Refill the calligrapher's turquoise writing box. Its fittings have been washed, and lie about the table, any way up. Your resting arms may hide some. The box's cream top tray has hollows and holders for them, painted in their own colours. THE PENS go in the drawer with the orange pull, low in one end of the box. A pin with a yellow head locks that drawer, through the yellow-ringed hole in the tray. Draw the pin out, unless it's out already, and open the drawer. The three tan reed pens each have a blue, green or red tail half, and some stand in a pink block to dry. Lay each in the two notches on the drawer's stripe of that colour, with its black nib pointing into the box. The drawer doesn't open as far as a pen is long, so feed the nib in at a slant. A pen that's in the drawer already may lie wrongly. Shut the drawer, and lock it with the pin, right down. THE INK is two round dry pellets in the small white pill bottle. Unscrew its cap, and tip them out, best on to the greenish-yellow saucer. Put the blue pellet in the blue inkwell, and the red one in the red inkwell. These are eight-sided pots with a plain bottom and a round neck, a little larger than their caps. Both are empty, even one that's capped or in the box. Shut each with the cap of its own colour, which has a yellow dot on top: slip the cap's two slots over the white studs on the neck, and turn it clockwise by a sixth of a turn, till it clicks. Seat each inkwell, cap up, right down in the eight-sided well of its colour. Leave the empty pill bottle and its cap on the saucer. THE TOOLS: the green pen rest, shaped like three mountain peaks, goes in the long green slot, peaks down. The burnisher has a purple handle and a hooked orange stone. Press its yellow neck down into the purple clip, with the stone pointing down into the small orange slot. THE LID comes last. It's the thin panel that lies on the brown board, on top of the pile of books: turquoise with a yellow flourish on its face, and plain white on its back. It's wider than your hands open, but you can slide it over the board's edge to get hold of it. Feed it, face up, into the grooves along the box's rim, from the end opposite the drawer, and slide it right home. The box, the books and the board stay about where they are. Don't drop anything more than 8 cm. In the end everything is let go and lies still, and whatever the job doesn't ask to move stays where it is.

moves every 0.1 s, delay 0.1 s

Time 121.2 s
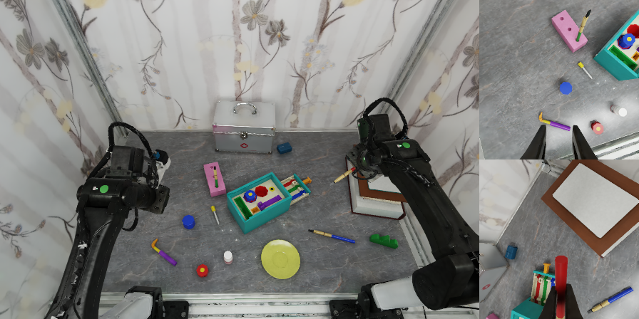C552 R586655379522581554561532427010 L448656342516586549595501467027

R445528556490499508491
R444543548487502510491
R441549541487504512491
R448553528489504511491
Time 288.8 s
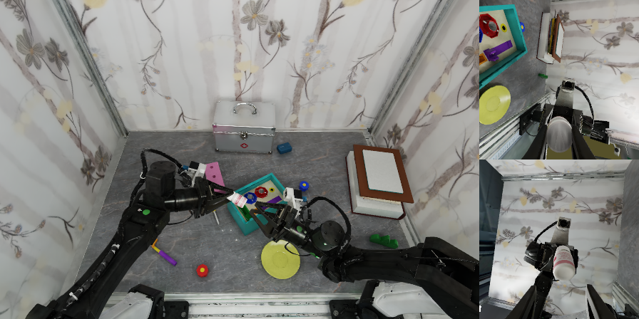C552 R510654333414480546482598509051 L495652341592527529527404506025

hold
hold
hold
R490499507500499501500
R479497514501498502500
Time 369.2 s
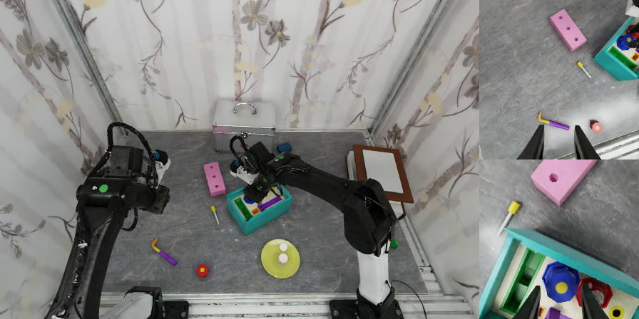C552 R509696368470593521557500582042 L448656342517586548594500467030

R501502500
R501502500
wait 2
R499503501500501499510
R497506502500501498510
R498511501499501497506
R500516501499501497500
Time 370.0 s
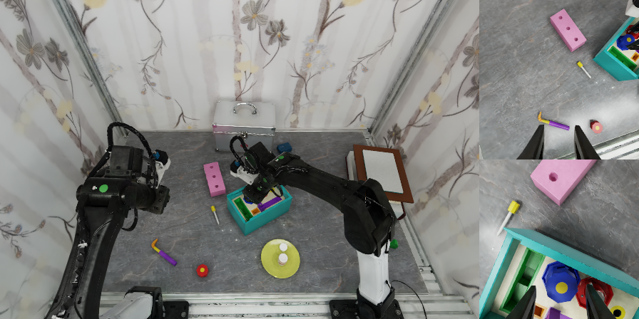C552 R509696368471593521557500582051 L448656342517586548594500467030

R500516501499501497500
R500516501499501497500
R501516500499501497500
R501515500499501497500
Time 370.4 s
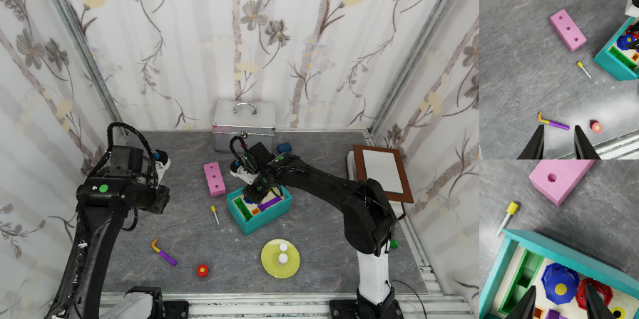C552 R509697369470593521558500582051 L448656342517586548594500467030

R501515500498501497500
R500513500498501497500
R500511501499500497500
R500506501
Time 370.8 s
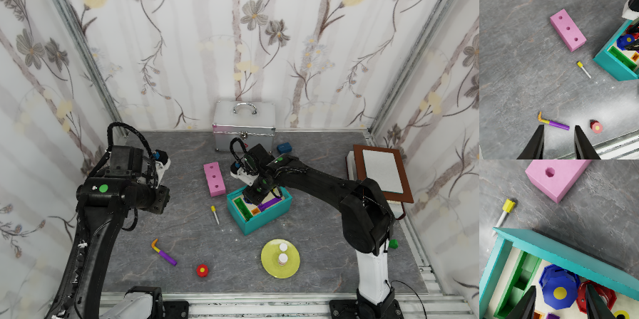C552 R510700369473594520558500581051 L448656342517586548594500467030

hold
R498497501
R498497500
R498497500
R498497500
R498497500
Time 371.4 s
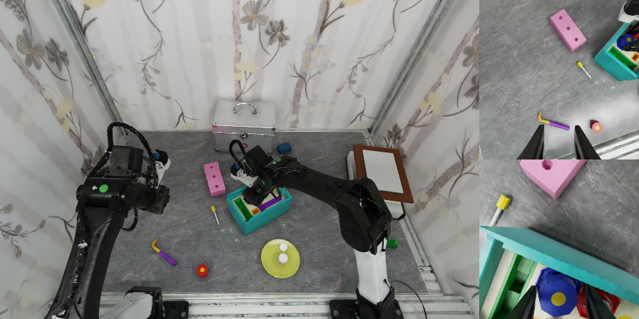C552 R510701369474594520558499581051 L448656342517586548594500467030

R499498500
hold
hold
hold
R500500499499500500460
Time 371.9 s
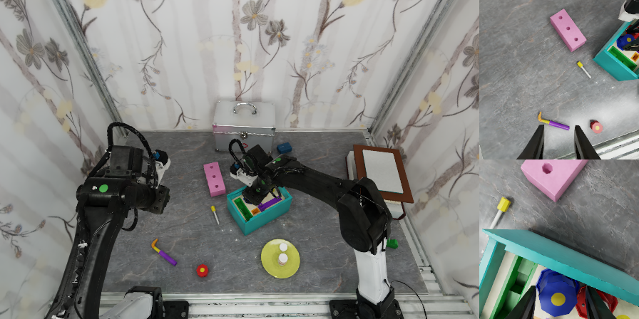C552 R510701369473594521558499581051 L448656342517586548594500467030

R500500499499500500460
R501500500500500500464
R502500501500501500464
R502500501500501500464
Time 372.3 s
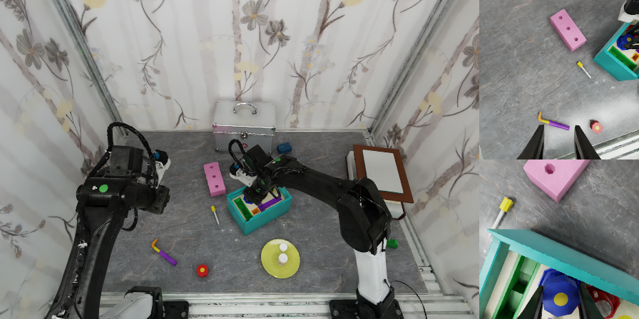C552 R509700369473594520558499581036 L448656342517586548594500467030

R503501501500511499490
R503501501501521499490
R502501501501530500490
R502501501501535500490
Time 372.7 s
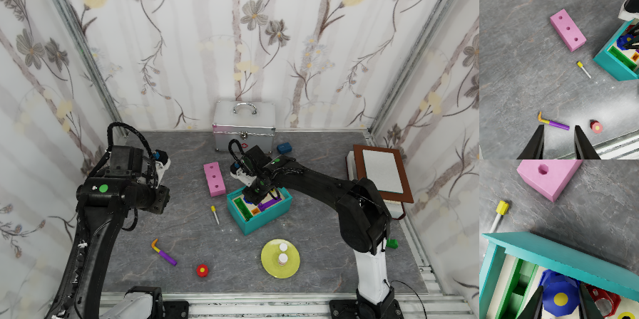C552 R509701369477594524567498574036 L448656342517586548594500467030

R502501501500536501490
R500501501500535502490
R500501500499530502490
R501501500499527502490
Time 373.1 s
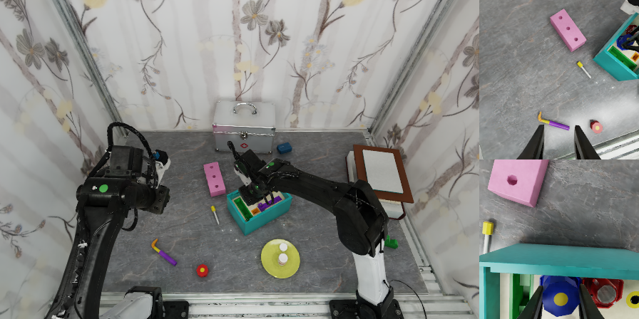C552 R509700369485594530587498550036 L448656342517586548594500467030

R501501499499519502490
R501501499499513502490
R501501499499509502490
R501501499499507502490
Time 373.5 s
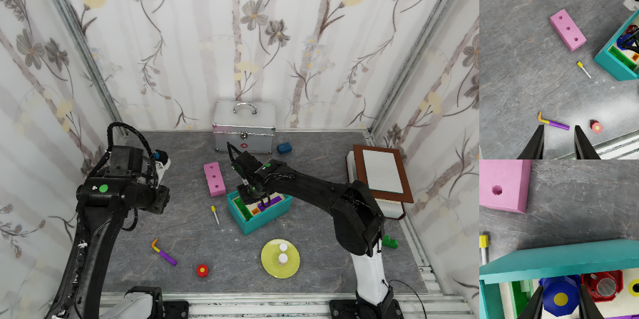C552 R509700369488594532591498540036 L448656342517586548594500467030

R501501499499506502490
R501501499499506501514
R501501499499505501512
R501501499499504501511
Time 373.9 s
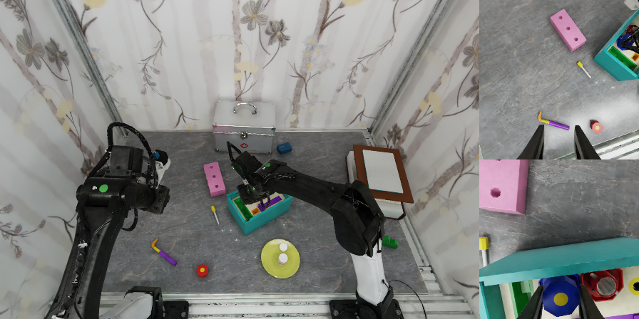C552 R509701369488594532594500535047 L448656342517586548594500467030

hold
hold
R500501500501497499500
R500498499501497499500
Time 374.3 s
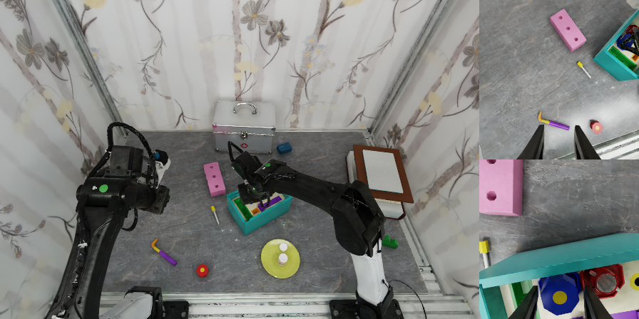C552 R509701369488594532595501533047 L448656342517586548594500467030

R500495498501497499500
R500487494500497499500
R500479491500497499500
R492467482500491500514
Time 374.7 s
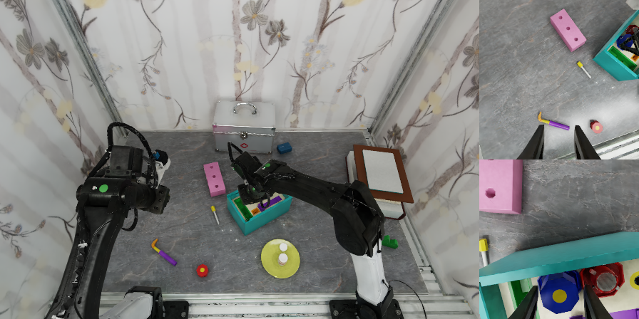C552 R509700367490595530594499534050 L448656342517586548594500467030

R485458475501486502514
R469454460501475504509
R456454449500466505500
R448465439500460506500
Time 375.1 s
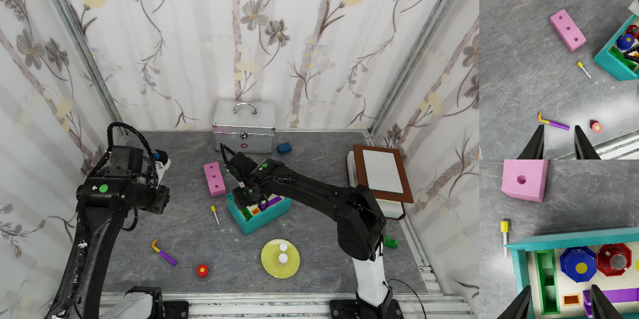C552 R502692358484595528587500550061 L448656342517586548594500467030

R446478433501459506500
R453501430503464506500
R456516431505469507500
R463529432506475509500
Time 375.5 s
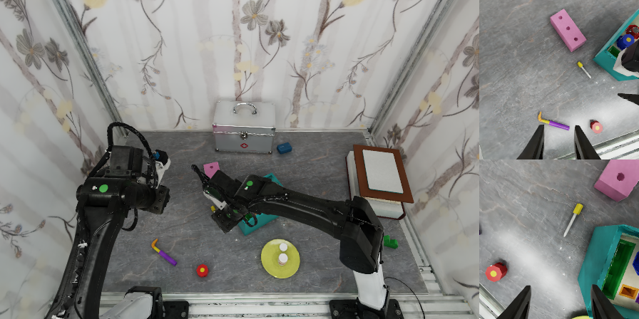C552 R487693335473594519561501579061 L448656342517586548594500467030

R463531436508479511500
R469523445508483514500
R472512454508486516500
R477499473508491516500
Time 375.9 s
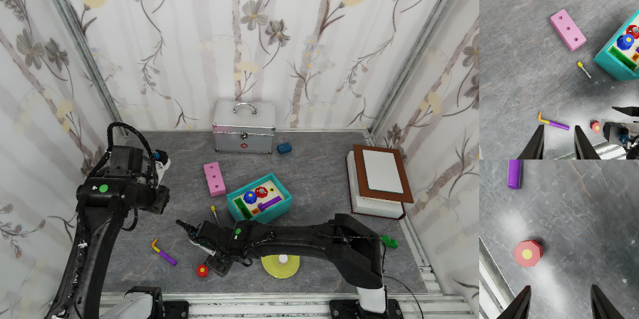C552 R481709312468594514543501590061 L448656342517586548594500467030

R481490486507494515500
R484484497506497512500
R488482502505499510500
R491483503504499508500
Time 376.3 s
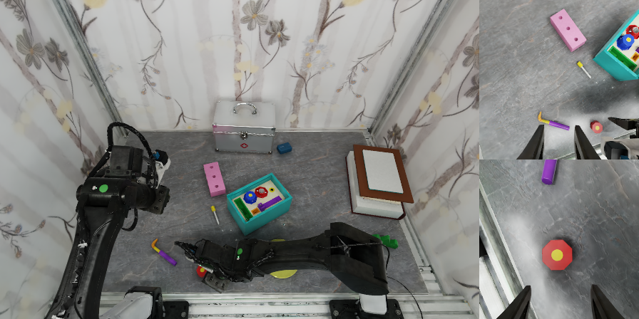C552 R478711308461591516539500592061 L448656342517586548594500467030

R494485502503499506500
R496486501502499505500
R497487501502499505500
R497488501502499504500
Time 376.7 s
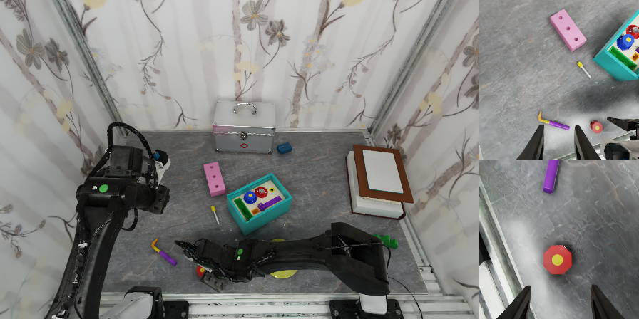C552 R477708308458589517539500592061 L448656342517586548594500467030

R497492500502499503500
R498497500
hold
R501502500
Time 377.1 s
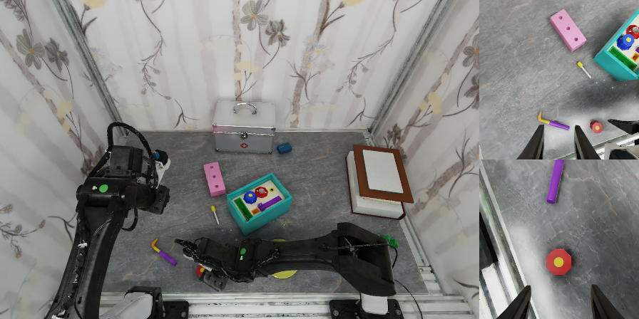C552 R477706308455588518538500592061 L448656342517586548594500467030

R501502500
R501502500
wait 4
R492508502
R484516503500499500500
R482523505
R482527506
R487523505
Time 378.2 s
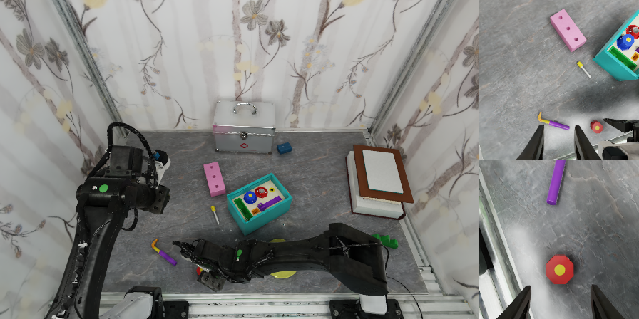C552 R474712309456588518537499593061 L448656342517586548594500467030

R489516504
R490509503
R491506503
R494507503
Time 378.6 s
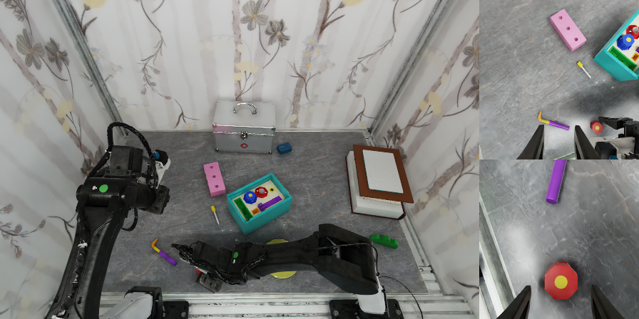C552 R472714309455587519537499593061 L448656342517586548594500467030

R496508502
R496508502
R496508502
R497507502
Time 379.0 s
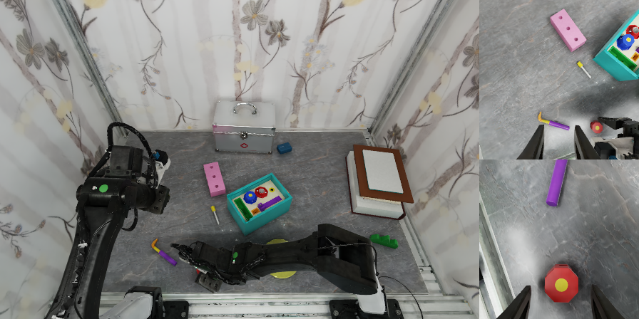C552 R472715309455588519537499593061 L448656342517586548594500467030

R497502501
R497499500
R497498500
hold
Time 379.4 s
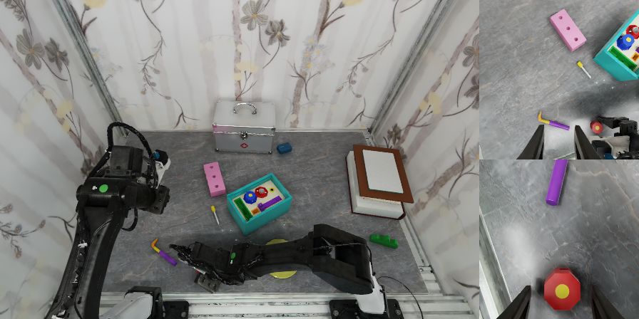C552 R471716309455587519537499593061 L448656342517586548594500467030

hold
hold
hold
R501501499499500499460
R501500500499500499460
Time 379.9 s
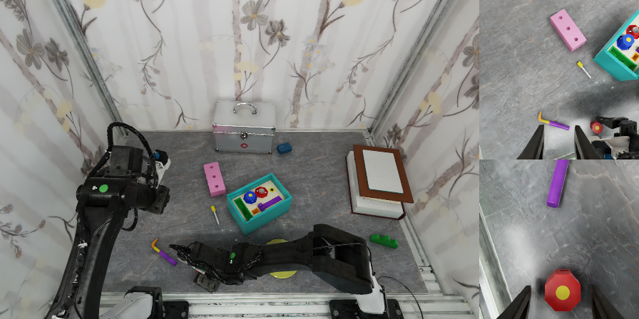C552 R471716309455588518537499593044 L448656342517586548594500467030

R501500500499500499460
R502500500500500499466
R503501500500500499466
R503501500500500499466
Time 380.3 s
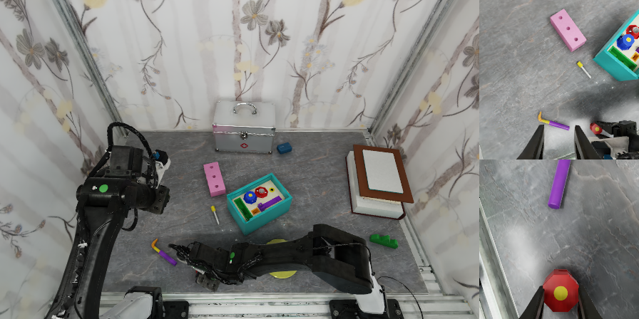C552 R471716309455588518537500593034 L448656342517586548594500467030

R502501500
R502501500
hold
hold
hold
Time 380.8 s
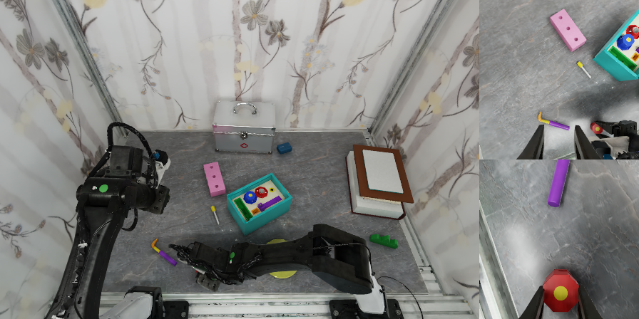C552 R471716309456588518537500593034 L448656342517586548594500467030

R501495501
R501491502
R501477508500499499490
R502464514
R506451533500496498490
R511444547500493497490
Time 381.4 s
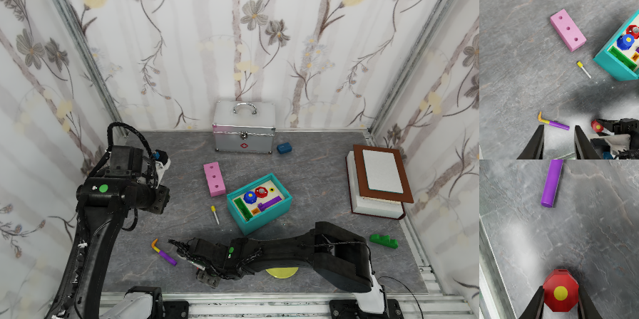C552 R472712313459590517536499593034 L448656342517586548594500467030

R521439560500490496490
R531440563499487496490
R542445557498484495490
R549449551497482496490
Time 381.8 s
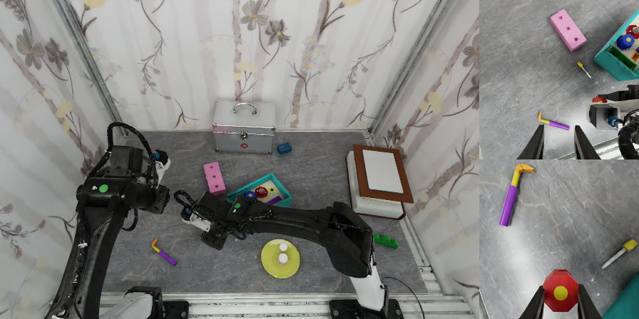C552 R478696339461591516532497595034 L448656342517586548594500467030

R555459546496481497490
R558468543496480499490
R563482541496480502490
R564491539496479504490
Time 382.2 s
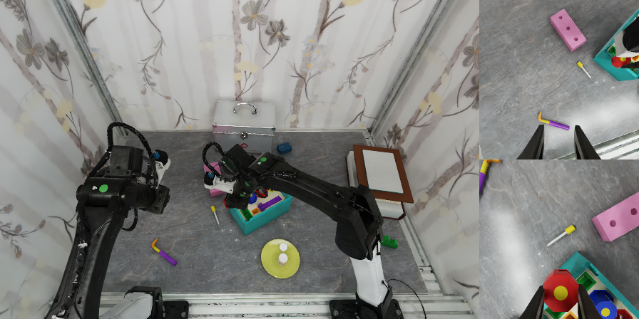C552 R497686360461592510522499598034 L448656342517586548594500467030

R560499533498480506490
R553501529499481509490
R534512517499483508490
R520523506499486507490
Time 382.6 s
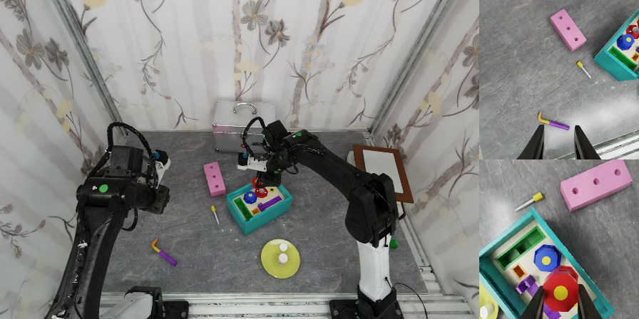C552 R521686377456590506510499599034 L448656342517586548594500467030

R504527494497488505490
R497526490497491504490
R493514494499494504490
R493506495499496504490
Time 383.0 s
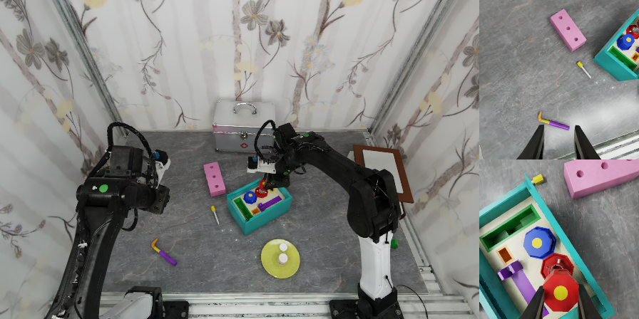C552 R522693375455589501503500600034 L448656342517586548594500467030

R493502495499498504490
R494502495498498503490
R495503494497498503490
R495502494497499503490
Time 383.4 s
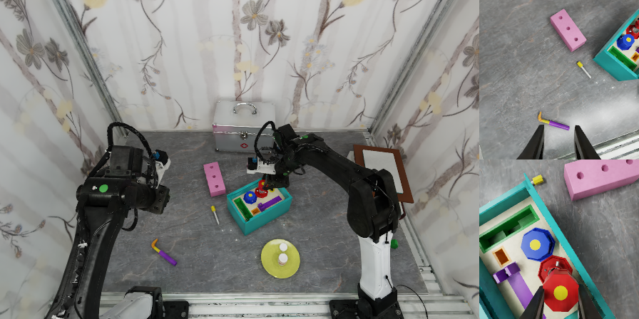C552 R521693376454589502502499600034 L448656342517586548594500467030

R496502494497499502490
R498503495
R499502497
R500502498
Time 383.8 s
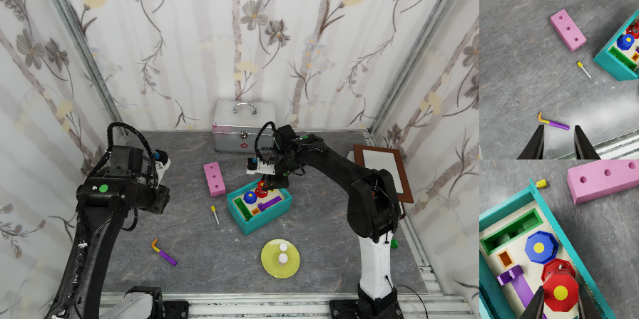C552 R521693375452588500501501600034 L448656342517586548594500467030

R500502499
R501502499
hold
hold
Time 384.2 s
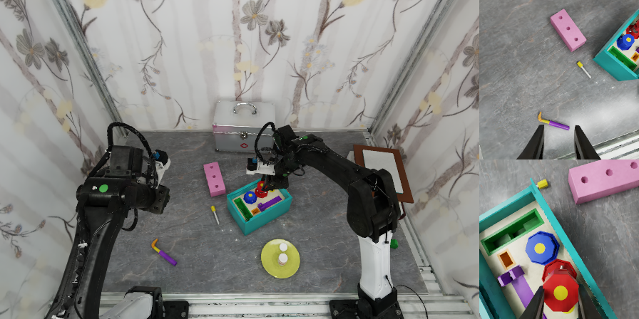C552 R521694375452587500501501600034 L448656342517586548594500467030

hold
R499501498501499500490
R498501496501499501490
R498503498
R497501501503499502490
R495497504504499502490
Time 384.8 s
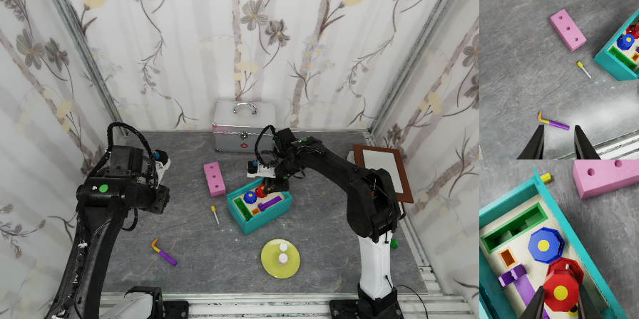C552 R521696373452588498501504600034 L448656342517586548594500467030

R496495504504499502490
R496494503504499502490
R497495502503499501490
R497494502503499501490
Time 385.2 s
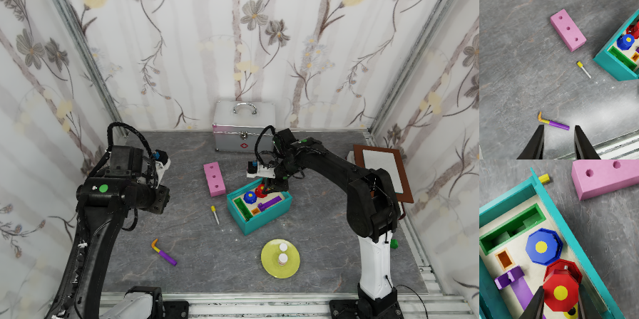C552 R521697374452588498501503600034 L448656342517586548594500467030

R497494502503499501490
R497494502503499501490
R498494501
R499495501
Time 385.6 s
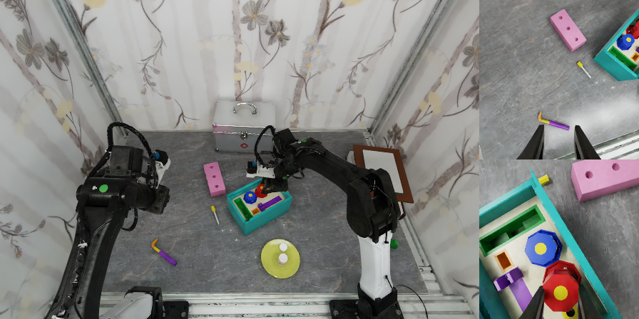C552 R520697374451587499501501600034 L448656342517586548594500467030

R500495501
R500495501
R500495501
R500495500
R500495500
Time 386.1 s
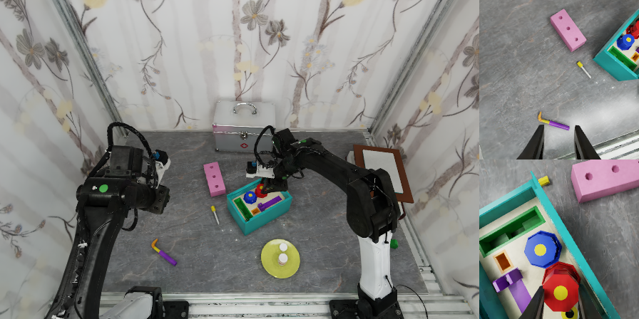C552 R520696374451587499500501600034 L448656342517586548594500467030

R500496500
R501499500
hold
R501502500
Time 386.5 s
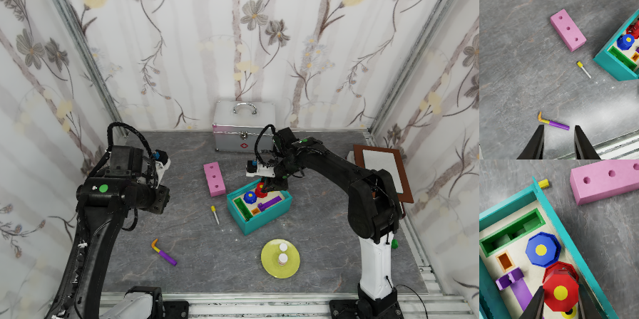C552 R520695374451587500500500600034 L448656342517586548594500467030

R501502500
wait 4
R500504500
R500507499499500499490
R500508499
R500508500
R499508500
R499509501
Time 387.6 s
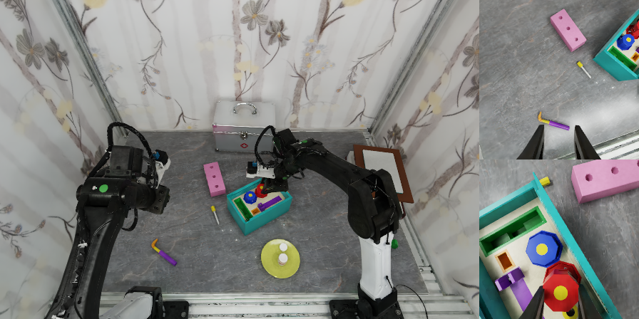C552 R520697374451587500500500600034 L448656342517586548594500467030

R499507502
R499507503
R499507502
R499507502
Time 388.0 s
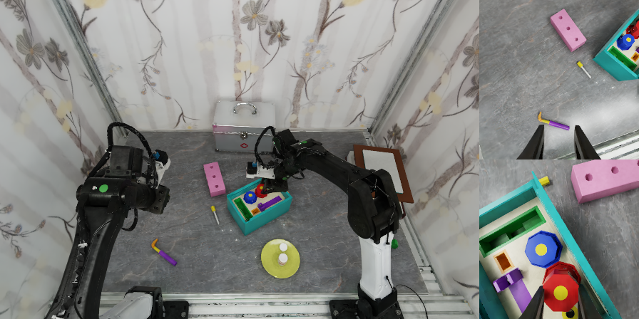C552 R520697374451587500500500600034 L448656342517586548594500467030

R499507502
R500507502
R500507502
R500507502
R500505502
R500503501
hold
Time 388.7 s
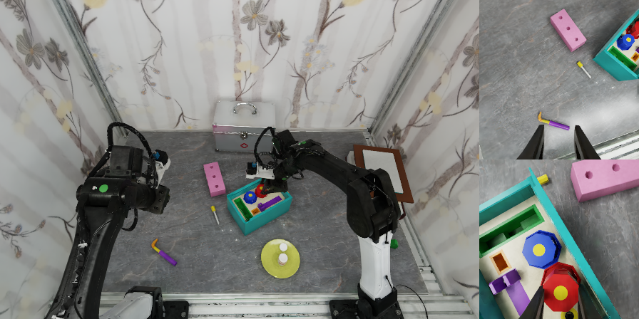C552 R520698374451587500500500600034 L448656342517586548594500467030

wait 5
R500504500
R500507499
R500509499
R500510499
R500510500
R500510500
R500511500
R500510500
R500510500
R500510500
R500510500
R500510500
R500510500
R500510500
R500510500
R500510500
R500510500
R500510500
R501508500500498499490
R501506499499495499490
R500505502500493499490
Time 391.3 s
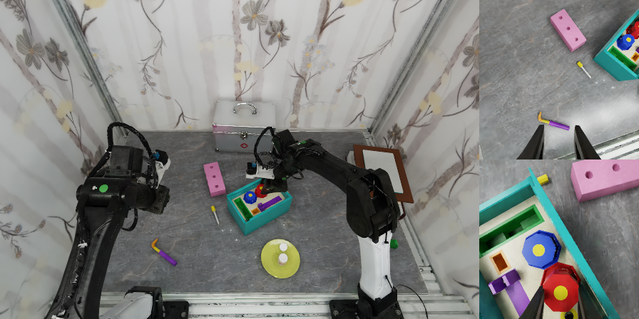C552 R520698374451587499498500600034 L448656342517586548594500467030

R499505504501491500490
R499504502502496500490
R498504501502501501490
R498505500501506500490
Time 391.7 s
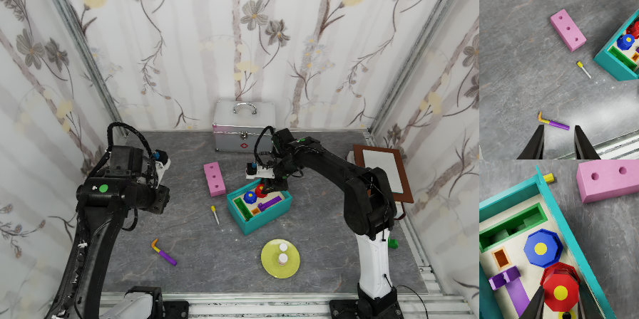C552 R520698374451587497494500600034 L448656342517586548594500467030

R499505499501509500490
R499505498500511499490
R500505497499511498490
R500508499499505498490
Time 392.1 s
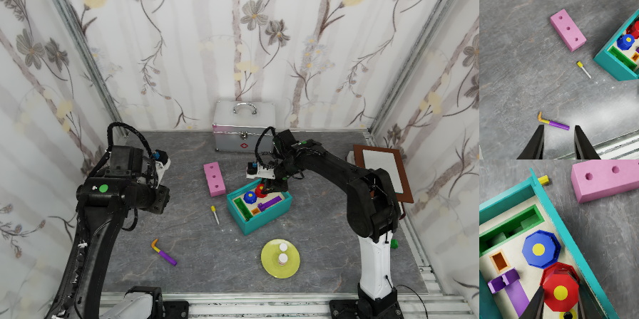C552 R520698374450587501501500600034 L448656342517586548594500467030

R500511500500499498490
R500510499500497498490
R500510499
R500510500
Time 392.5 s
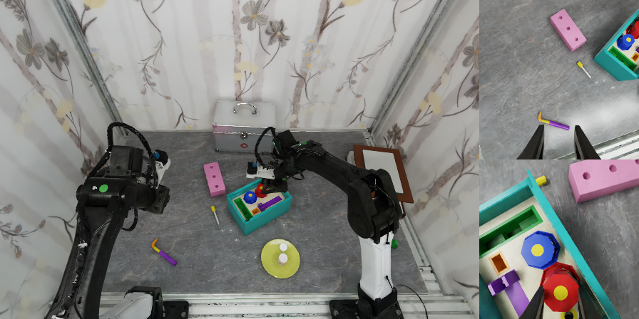C552 R520698374450587501501500600034 L448656342517586548594500467030

R500510500
R500510500
R500510500
R500510500
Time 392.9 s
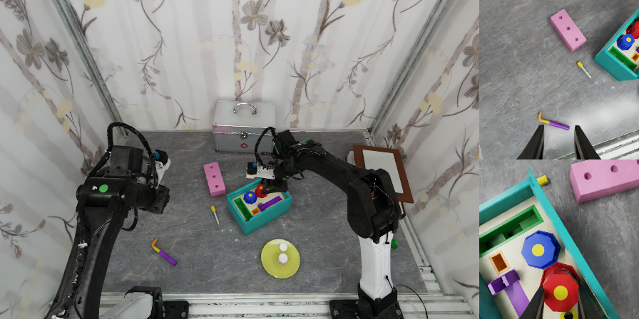C552 R520698374450587500500500600034 L448656342517586548594500467030

R500510500
R500510500
R500510500
R500510500
R500510500
R500510500
R500505500
R500499500
R500495500
R500490500
R500488500
R500485500
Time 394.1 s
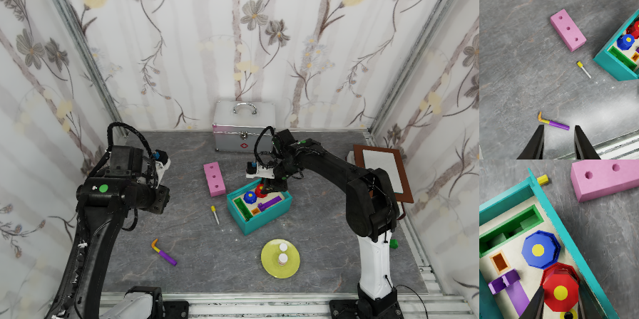C552 R520698374451587499500501600034 L448656342517586548594500467030

R500485499
R500486499
R500486499
R500486499
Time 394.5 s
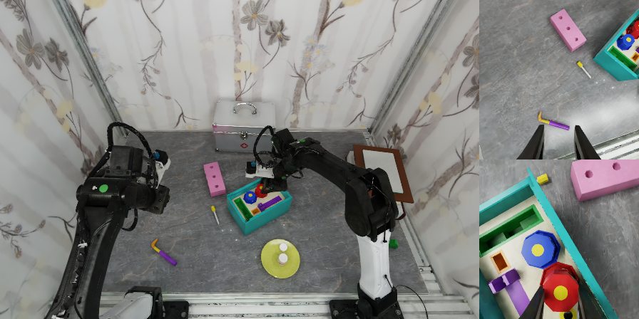C552 R520698375452588499500501600034 L448656342517586548594500467030

R500486499
R500486499
R500487499
R500489498
R500491498
